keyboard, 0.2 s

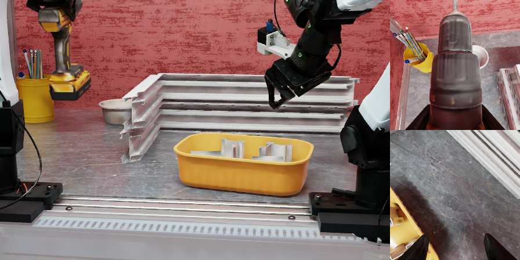R 179 208 1109, -21 76 62, 78 -25 57, 62. L -304 64 1334, 10 72 69, 98 3 -18, 50. Camera 351, 0 24 97, 100 0 0

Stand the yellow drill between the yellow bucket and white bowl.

R> a8 s8 k3 q4 l2 x5 L> a1 f16 w19 x42
